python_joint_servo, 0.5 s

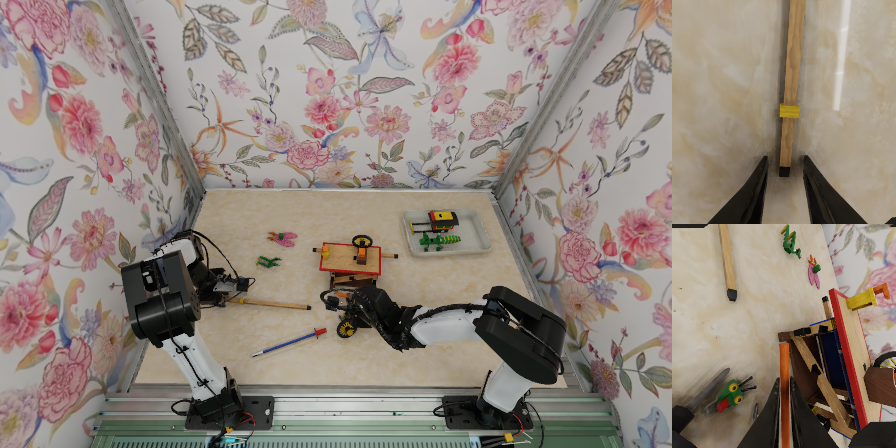R joints 56 98 39 20 18 -39, 276 14 54, 67 45 -60, 73 -24 64, 8. L joints 22 108 66 -54 11 114, 292 387 14, -1 -21 -98, -100 3 0, 35. Camera -137 60 876, 64 -1 -77, 0 -100 1
right.servo_j([0.983, 1.715, 0.689, 0.348, 0.308, -0.685])
right.gripper.move(0.008)
left.servo_j([0.380, 1.890, 1.157, -0.937, 0.188, 1.992])
left.gripper.move(0.035)

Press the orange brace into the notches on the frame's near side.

right.servo_j([0.949, 1.791, 0.701, 0.561, 0.327, -0.674])
right.gripper.move(0.000)
left.gripper.move(0.034)
